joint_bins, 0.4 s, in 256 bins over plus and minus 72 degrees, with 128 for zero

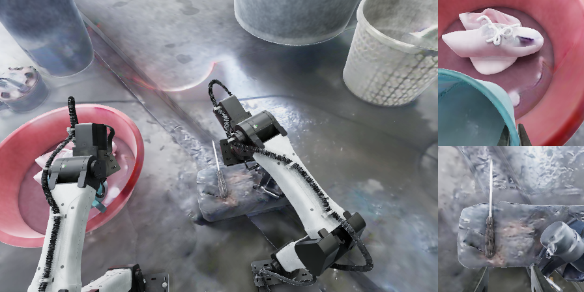R joints 26 84 96 -82 8 20, 279 -116 280, 37 3 -93, 9 -100 0, 40. L joints -2 70 77 -65 -24 -25, 290 285 275, 49 39 -78, 52 -85 -9, 7. Camera -96 -39 907, 55 -4 -84, -11 -99 -3

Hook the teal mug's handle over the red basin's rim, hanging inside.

128 128 128 128 128 128 108 121 123 120 128 123 119 0
